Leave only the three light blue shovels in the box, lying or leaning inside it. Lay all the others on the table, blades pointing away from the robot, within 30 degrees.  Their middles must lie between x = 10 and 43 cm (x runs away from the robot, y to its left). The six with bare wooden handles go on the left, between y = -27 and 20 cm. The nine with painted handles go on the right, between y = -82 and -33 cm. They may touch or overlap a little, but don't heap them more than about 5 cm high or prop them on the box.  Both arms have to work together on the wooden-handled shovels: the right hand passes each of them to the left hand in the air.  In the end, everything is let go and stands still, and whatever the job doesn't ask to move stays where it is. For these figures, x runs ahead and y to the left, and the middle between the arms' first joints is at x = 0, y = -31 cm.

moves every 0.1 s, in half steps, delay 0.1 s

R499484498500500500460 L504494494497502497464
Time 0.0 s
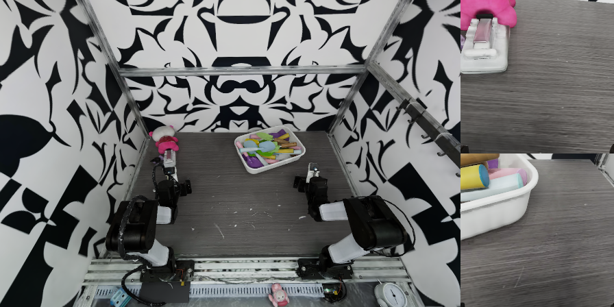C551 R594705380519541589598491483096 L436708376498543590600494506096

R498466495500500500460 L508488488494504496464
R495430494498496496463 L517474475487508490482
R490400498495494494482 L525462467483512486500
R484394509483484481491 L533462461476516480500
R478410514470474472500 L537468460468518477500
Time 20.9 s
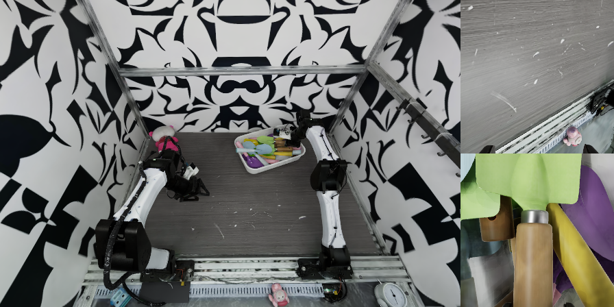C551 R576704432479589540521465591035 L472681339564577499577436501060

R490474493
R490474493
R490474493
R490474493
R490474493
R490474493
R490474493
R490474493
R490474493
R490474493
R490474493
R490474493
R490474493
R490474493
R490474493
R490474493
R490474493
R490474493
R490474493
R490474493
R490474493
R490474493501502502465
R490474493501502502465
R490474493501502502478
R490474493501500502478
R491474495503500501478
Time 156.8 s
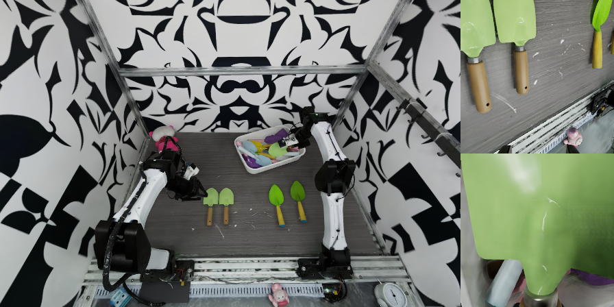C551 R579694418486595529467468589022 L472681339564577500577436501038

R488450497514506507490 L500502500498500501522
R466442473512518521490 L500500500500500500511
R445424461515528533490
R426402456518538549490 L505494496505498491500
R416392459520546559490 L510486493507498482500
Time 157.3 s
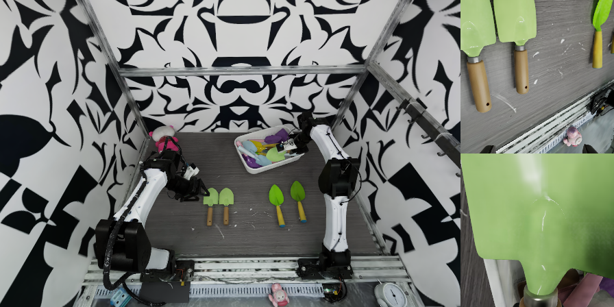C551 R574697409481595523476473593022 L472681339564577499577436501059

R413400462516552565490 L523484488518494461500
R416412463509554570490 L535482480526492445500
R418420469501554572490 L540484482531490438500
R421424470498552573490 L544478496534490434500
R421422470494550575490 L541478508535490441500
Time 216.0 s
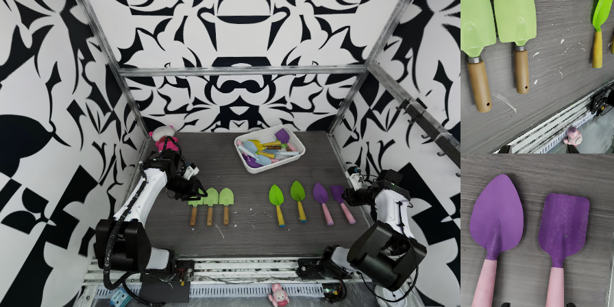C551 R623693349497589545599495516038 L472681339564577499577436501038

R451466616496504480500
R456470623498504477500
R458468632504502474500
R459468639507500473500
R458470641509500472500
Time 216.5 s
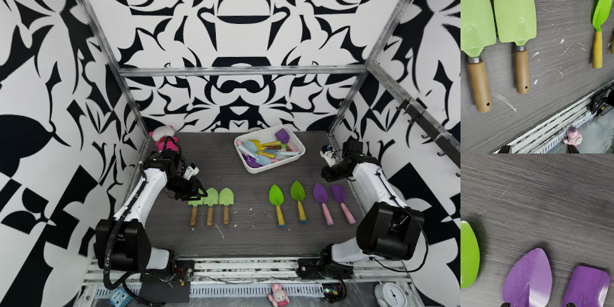C551 R605689376500591541595487529038 L472681339564577499577436501038

R453474641509498472500
R452476642509498472500
R451478640508498474500
R450482634506500475500
R454488619503500477500
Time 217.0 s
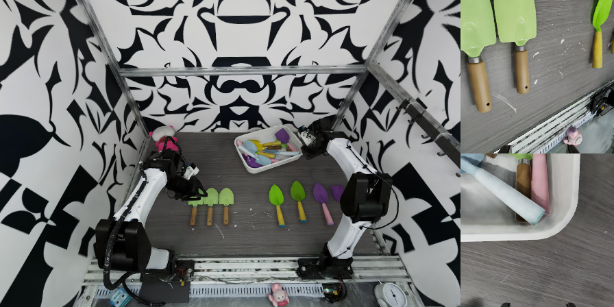C551 R590687406507588546589474537038 L472681339564577499577436501038

R456494603500502480500
R468496576499504483500
R478498554496506486500
R494500527494508487500
R501500513495508489500
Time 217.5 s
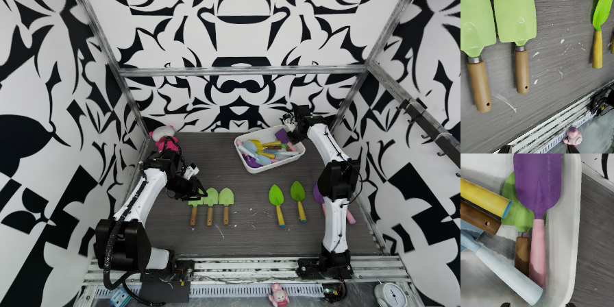C551 R581686425510587549586468539038 L472681339564577499577436501038

R507504497494508492500
R506504495497508493500
R505502498499508492500
R505500502501508493500
R505500502501506493500
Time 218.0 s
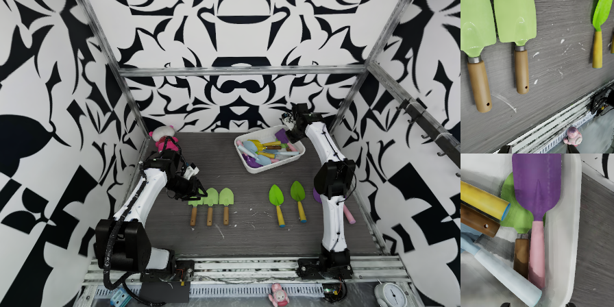C551 R581686425511588547586468539038 L472681339564577499577436501038

R503500503501506493500
R503500503501506493500
R503500503501506493500
R503500503501506493500
R505500502501506493500
R503500503502506495500
R503498503
R505498502
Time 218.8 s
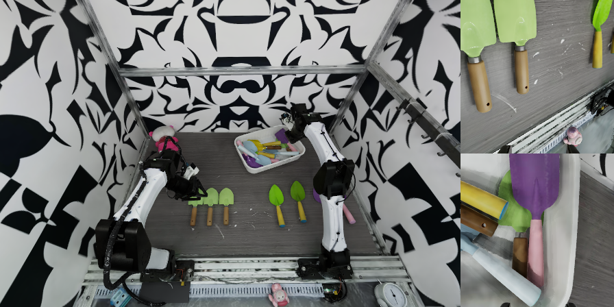C551 R581686425514587546586466538038 L472681339564577499577436501038

R503498503
R503498503
R503498503
R503498503
hold
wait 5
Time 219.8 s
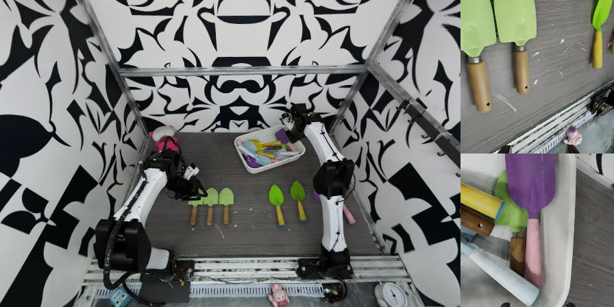C551 R582686425515587547586465537038 L472681339564577499577436501038

hold
hold
R502518510500498504493
R507538521501496506493
R511562535503494512500
R512580543506492517500
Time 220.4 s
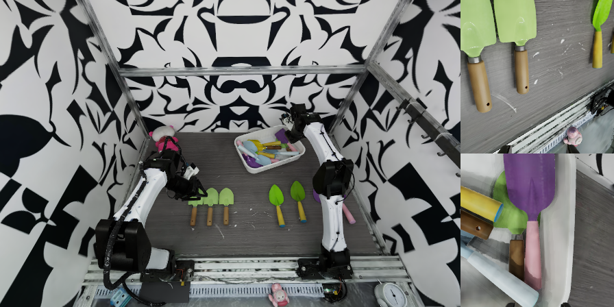C551 R582688426515587547587466536031 L472681339564577499577436501038

R518588545504492520500
R517588547506492517500
R509582549507492515500
R502576543507490510500
R499556531506492508500
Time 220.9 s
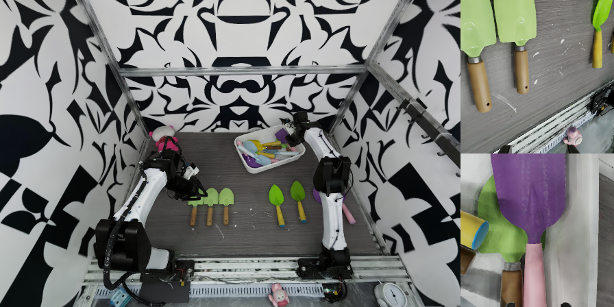C551 R586705433507588548589473537031 L472681339564577499577436501038

R501546526505492506500
R504538524504494505500
R508540523503496503500
R507538521
R507524521503496503500
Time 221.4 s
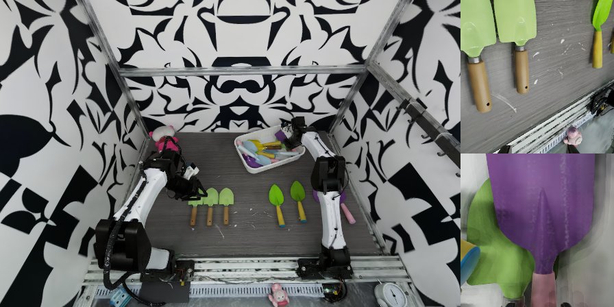C551 R585714437504587548589475538031 L472681339564577499577436501038

R507518516
R508518514
R511520510
R511522510
R512524508
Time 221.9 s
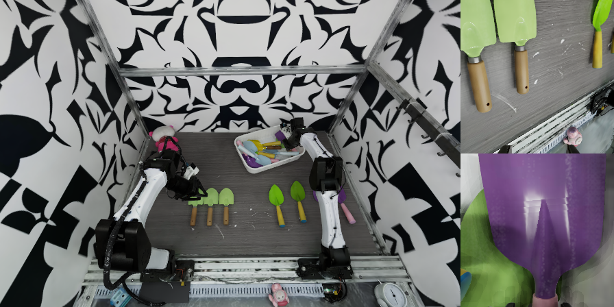C551 R585717440503587550589474538031 L472681339564577499577436501038

R512522503
R513520501
R513520499
R513520499
R514520496
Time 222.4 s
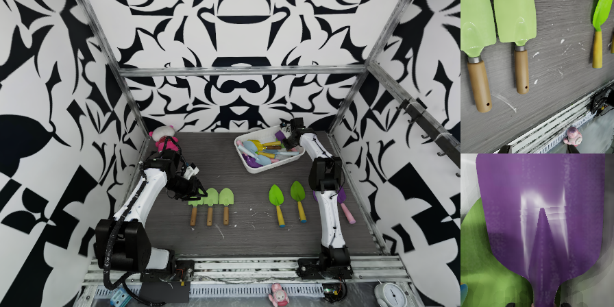C551 R584717441503586551589474538031 L472681339564577499577436501038

R514520496
R514520496
R514520496
R514520496
R514520496
R514520496
R514520496
R514520496
R514520496
R514520496
R514520496
R514520496
R514520496
R513518494
R511518495
R510518493
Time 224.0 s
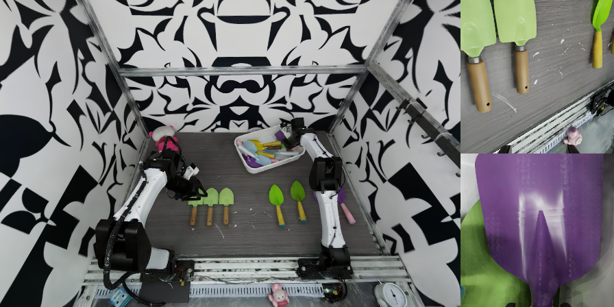C551 R585718442501586552589475539031 L472681339564577499577436501038

R510518493
R510518493
R510518493
R510518493
R509506485497500497511
R508494479497500497511
R510494478495500498506
R514496476492500497500
R513502481492502497500
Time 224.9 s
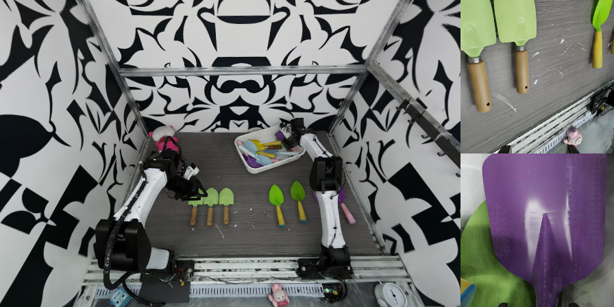C551 R584717442501585553588475539041 L472681339564577499577436501038

R514508483492502497500
R514512487492502497500
R515516489492502497500
R514520492492502497500
R514520492492502497500
R514520492494502496500
R514520492495502498500
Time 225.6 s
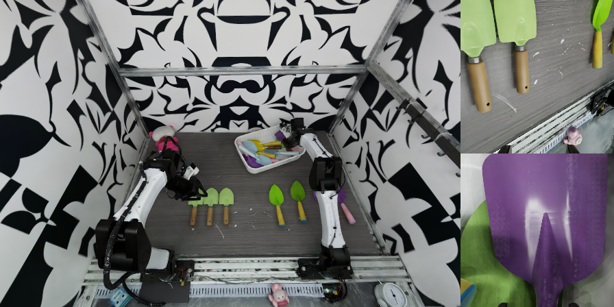C551 R584717442501585552588475540041 L472681339564577499577436501038

R514520492495502498500
R514518492495502498500
R514520492495502498500
R514518492495502498500
R514518492495502498500
R514520492495502498500
R514518492495502498500
R514520492495502498500
R514518492495502498500
R514518492495502498500
R514520492495502498500
R514518492495502498500
R514520492495502498500
R514518492495502498500
R514518492495502498500
R514520492495502498500
R516524491495502498486
R517530490495502498486
R517530488495502498492
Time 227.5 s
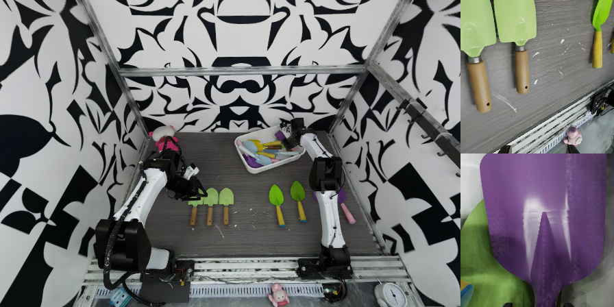C551 R585718442501585552589475539028 L472681339564577499577436501038

R510528487494502496500
R508528483492500497500
R507528482490500498500
R507528482490502498500
R507528482490502498500
R507528482490502498500
R507528482490502498500
R507528482490502498500
R509528481490502498500
R509528481490502498500
R507528482490502498473
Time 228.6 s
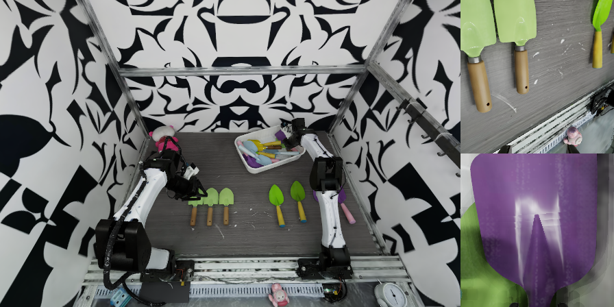C551 R585718443501584554589475539027 L472681339564577499577436501038

R507528482490502498473
R508526483492500497484
R508526483492500497484
R507526482492502497484
R507526482490502498490
R507526482490502498490
R507526482490502498490
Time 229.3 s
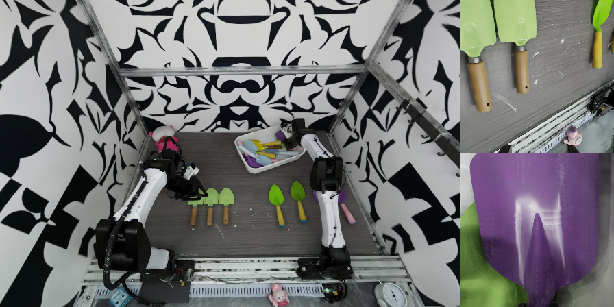C551 R585718443500584553589475539017 L472681339564577499577436501038

R508524483490500498490
R507526482490500498490
R508526483490502498490
R508526483490502498490
R508526483490502498490
R509510485490502498490
R509494490490502498490
R507458497498502496490
R507424506505502498490
R507392497509502496490
R504364489512502497490
R499356468508500499490
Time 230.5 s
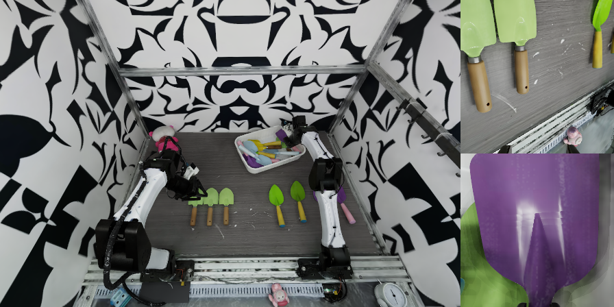C551 R586714442502586551589475539017 L472681339564577499577436501038

R494336448506500499490
R494340457508500499490
R495364474513500499490
R495404489513500499490
R492430497511498500490
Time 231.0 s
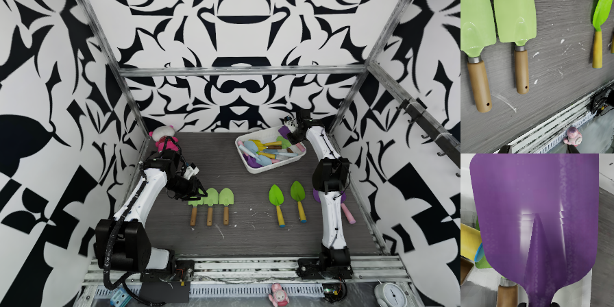C551 R587702436502588548589476539017 L472681339564577499577436501038

R491432500512498501490
R491430504513498501490
R490428507516498502490
R489426509518498501490
R490428511518498501490
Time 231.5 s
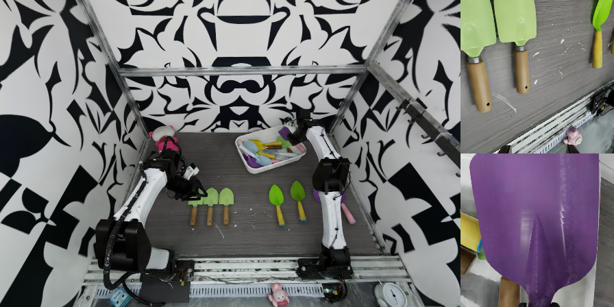C551 R587703434503589546589476540017 L472681339564577499577436501038

R490428511518498501490
R490428511518498501490
R490428511518498501490
R490428511518498501490
R491428510518498501490
R493434510516500502490
R495450509513500501490
R496472506507500501490
R495486504
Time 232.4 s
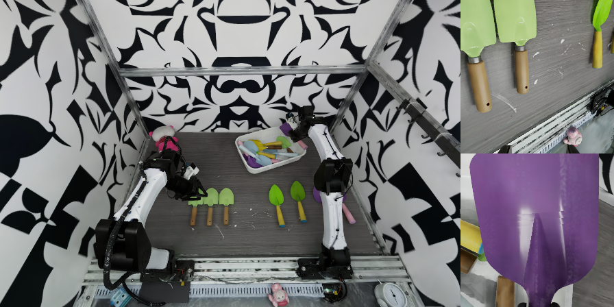C551 R587695435503586551589474539017 L472681339564577499577436501038

R495488504
R495488504
R495488504
R495488504
R495490504
R495492502
R496498500
R496498500
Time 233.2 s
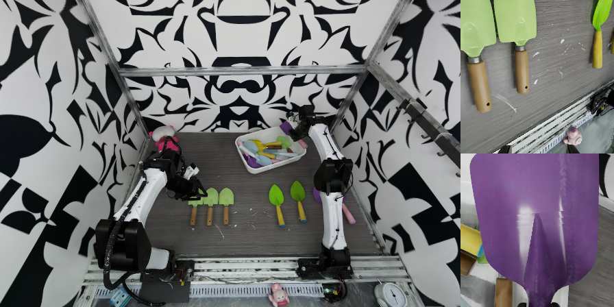C551 R587694436503585552589474538017 L472681339564577499577436501038

R493496490
R492496482
R487490451501502506490
R482476429504506509490
R474462402507510515490
R467450392511514519490
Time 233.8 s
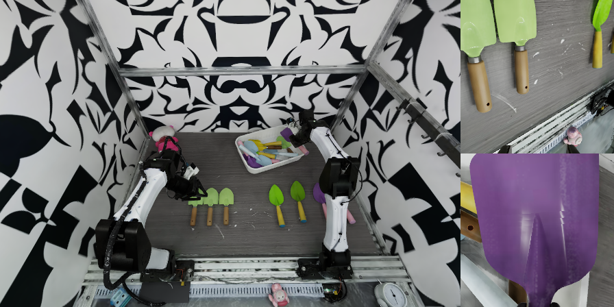C551 R586696422503589546590477538017 L472681339564577499577436501038

R462454377509518525490
R462466366506522528490
R461480358501524532490
R460490351498526534490
R458496348494526536490
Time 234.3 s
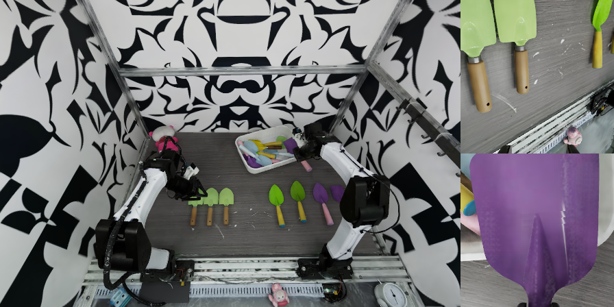C551 R582688395498588547595487528017 L472681339564577499577436501038

R459500345492528536490
R460506342489528535490
R462514335484526533490
R462530331481526530490
R465542327478524529490
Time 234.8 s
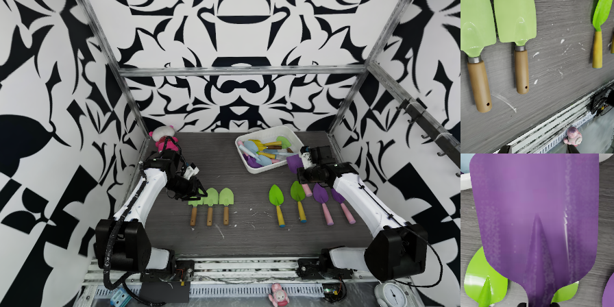C551 R575685360487587548599507514017 L472681339564577499577436501038

R471572336477522523490
R475594347478522519490
R484618387479518512490
R493630424483516506490
R502616464490514502490
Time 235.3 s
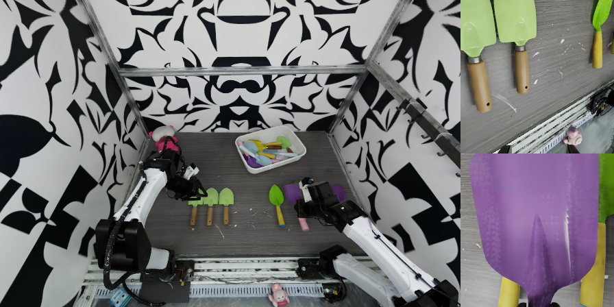C551 R569701331479589541598520507017 L472681339564577499577436501038

R500594489498512501490
R495566504503508503490
R494552511506506504490
R496544511503506503490
R499540507
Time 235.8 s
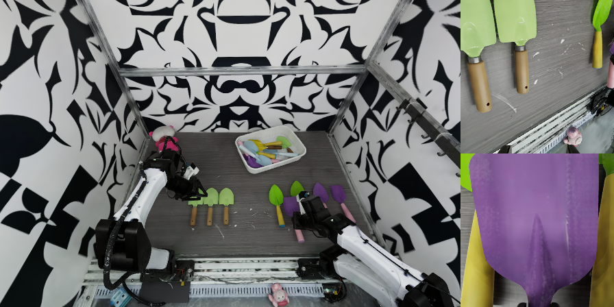C551 R569716328480589540598520503017 L472681339564577499577436501038

R500528504
R501520502
R501514502
R503516497
R504518494
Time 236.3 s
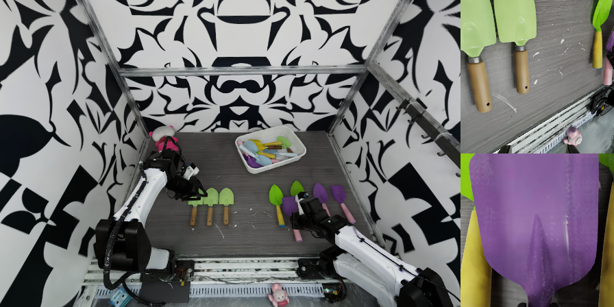C551 R568717330480588542598521502017 L472681339564577499577436501038

R506518493
R506518493
R505518491
R505518491
R505518491
R506518493
R506518493
R506516493
R504514494
R504514494
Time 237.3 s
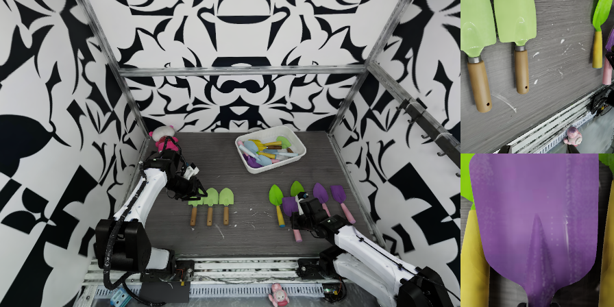C551 R568718330480589542598521502017 L472681339564577499577436501038

R504514494
R504512494
R504512494
R502510495
R503510497
R503508497
R503508497
R503508497
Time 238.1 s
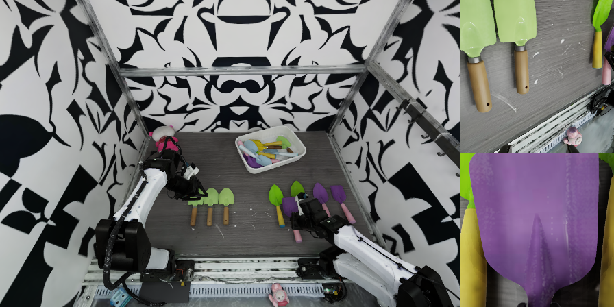C551 R569718329480589542598521501017 L472681339564577499577436501038

R503508497
R503508497
R503504497497500499516
R503502497497500499516
R505488491499500498514
R507474486
R509426491499492494500
R510384498500484491500
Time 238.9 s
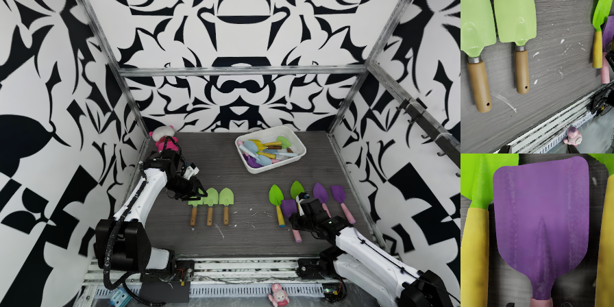C551 R569716329480588543598521502032 L472681339564577499577436501038

R502366534504468481500
R499378553505452472500
R490416577505438463500
R484442592505430458500
R478454604512424458500
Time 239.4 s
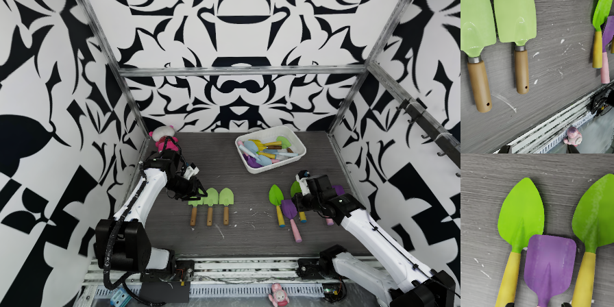C551 R568691343482586547597508523032 L472681339564577499577436501038

R474450613517422460500
R472452618522420462500
R469458623524420461500
R470466625524420461500
R469470628524422461500
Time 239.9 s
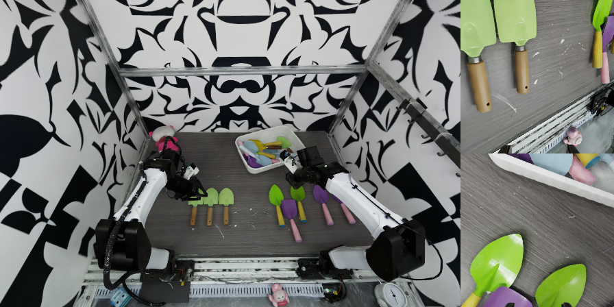C551 R562683369483586548573478565032 L472681339564577499577436501038

R472474633523422459500
R471476636523422459500
R469480641523424459500
R470486643522424457500
R472494638520432461500
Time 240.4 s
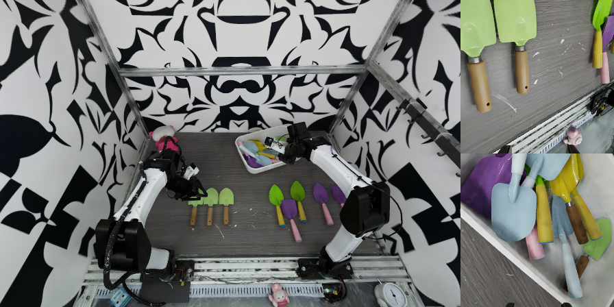C551 R556678399483582554531452582032 L472681339564577499577436501038

R475500630514438463500
R481508600507452471500
R486514576499464478500
R493522538492476486500
R496524515490484491500
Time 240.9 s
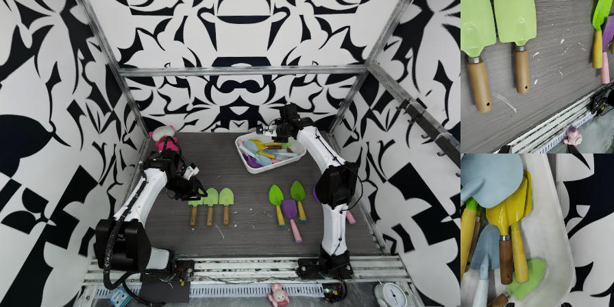C551 R551675423482578560502439579032 L472681339564577499577436501038

R500528496487490495500
R501526488486492498500
R500524491488494499500
R499524494489496500500
R499524494489496500500
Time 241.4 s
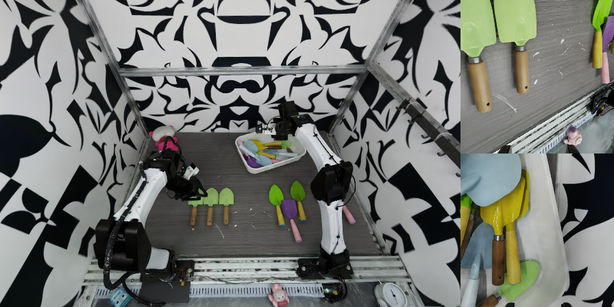C551 R551675424482579558497440580032 L472681339564577499577436501038

R499524494489496500500
R499524494490496502500
R499524494492496501500
R499524494492496501500
R500524496492496501500
R500524496492496501500
R499524494492496501500
R500524496492496501500
R500524496492496501500
R500524496490496502500
R499524494490496502500
R500524496492498501500
R500524496492498501500
R500524496492498501500
R500524496492498501500
R500524496492498501500
R500524496492498501500
R500524496492498501500
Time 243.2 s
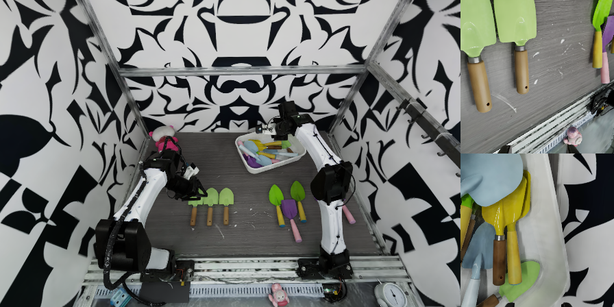C551 R551675424482579558496441580032 L472681339564577499577436501038

R500524496491498500500
R500520496491498500500
R500512496
R498496496
R500484500
